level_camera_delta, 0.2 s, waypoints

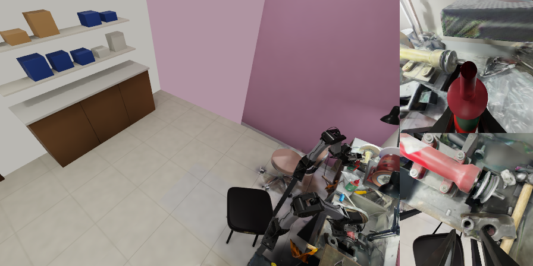R 848 1256 439, 34 94 -6, -21 1 -98, 41. L 1281 1279 971, 82 47 -33, -42 8 -91, 29. Camera 1348, 0 68 73, 100 0 0

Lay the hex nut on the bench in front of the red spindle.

R504517502498517500499 L499512500500500501493
